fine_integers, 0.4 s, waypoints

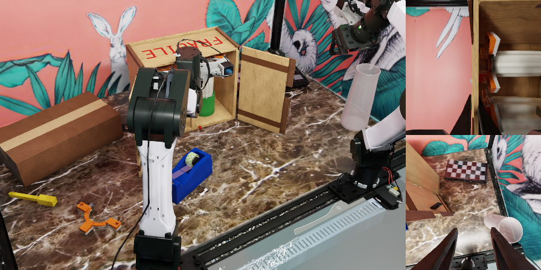R 223 -372 273, 59 -11 -80, -18 -98 0, 58. L 447 -28 247, 87 -50 0, 0 0 -100, 8. Camera -474 480 797, 67 -40 -62, -51 -86 0
22340,-37192,27333,29141,-2601,9778,5847,44737,-2756,24730,-9138,15831,-15839,844

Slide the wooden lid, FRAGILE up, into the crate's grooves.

25762,-33865,28881,29846,1317,10507,3416,43135,-1722,25220,-9198,15696,-15828,2300
